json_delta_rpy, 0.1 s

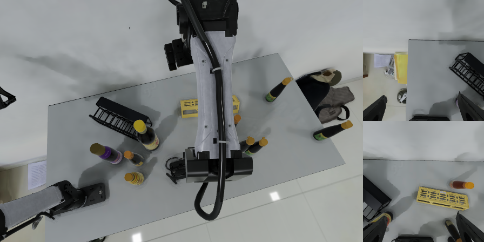R 272 -272 315, 47 1 -88, 2 -100 0, 92. L 270 274 318, 47 1 -88, 2 -100 0, 92. Camera -66 -165 715, 36 -9 -93, -26 -97 -1

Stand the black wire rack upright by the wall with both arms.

{"right": {"position": {"x": 0.6, "y": 8.2, "z": -5.5}, "rotation": {"roll": -0.1, "pitch": -0.1, "yaw": -0.2}}, "left": {"position": {"x": -0.5, "y": -4.9, "z": -7.7}, "rotation": {"roll": -0.1, "pitch": -0.6, "yaw": -1.9}}}
